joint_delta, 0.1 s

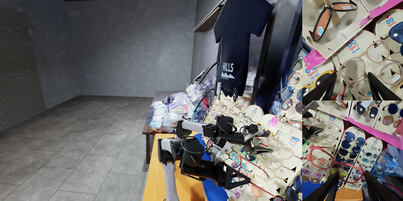R joints -73 58 88 -47 -69 -43, 211 -369 473, 99 -4 -10, 0 -90 44, 60. L joints -55 114 128 -10 -40 33, 410 -163 483, 97 -25 6, -19 -84 -51, 73. Camera -38 -795 860, -12 95 -30, 99 12 0

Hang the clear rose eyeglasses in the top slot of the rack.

R500500500500500500494 L467447461517462504499
